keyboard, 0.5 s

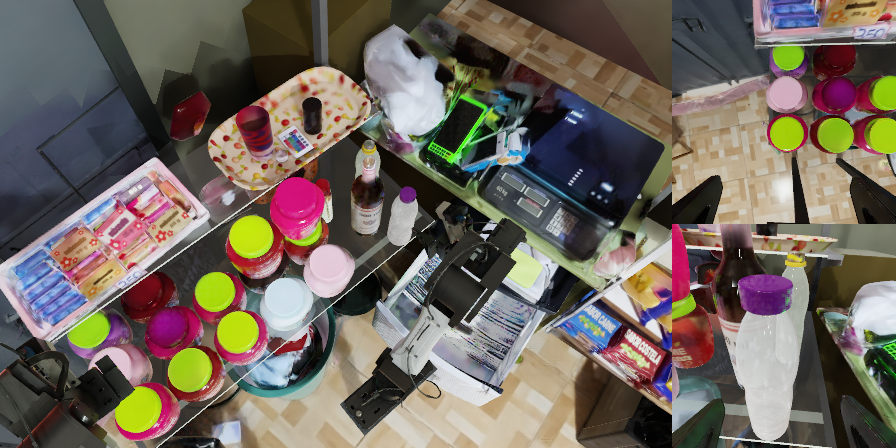R 215 1057 549, -67 19 72, 71 -10 69, 84. L -390 825 124, -32 87 37, 76 1 65, 92. Camera 1231, 0 89 45, 100 0 0

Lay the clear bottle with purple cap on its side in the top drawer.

R> a27 f8 w27
